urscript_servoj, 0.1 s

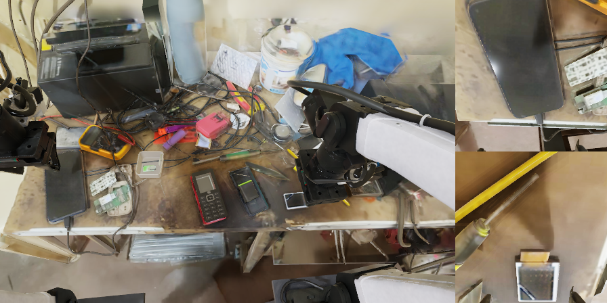R joints 7 80 46 -56 0 95, 212 -204 44, 1 1 -100, -100 -4 -1, 48. L joints 14 91 73 -74 1 14, 262 297 121, -1 -1 -100, 0 -100 1, 56. Camera 6 0 578, 50 -8 -86, -9 -100 4
servoj([0.1140, 1.4013, 0.7978, -0.9694, -0.0023, 1.6527]) # right
rq_move(122) # right
servoj([0.2477, 1.5835, 1.2801, -1.2867, 0.0132, 0.2527]) # left
rq_move(100) # left

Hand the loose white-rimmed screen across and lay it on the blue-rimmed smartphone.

servoj([0.1150, 1.4350, 0.7132, -0.8608, 0.0023, 1.6328]) # right
rq_move(123) # right
rq_move(99) # left
